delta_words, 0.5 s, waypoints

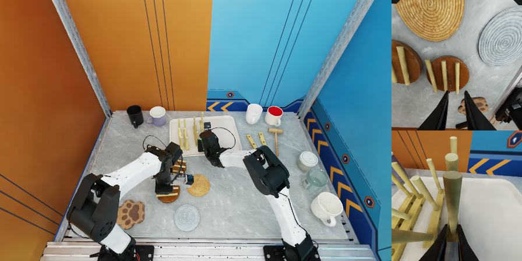R 51 833 655, -14 48 86, 99 2 15, 18. L -119 803 359, 0 100 0, 7 -1 -100, 28. Camera 874, 0 76 65, 100 0 0

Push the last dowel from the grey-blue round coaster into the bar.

R right 6 down 24 near 5 tipnear 2 cw 1 tipright 2 close 18 L right 0
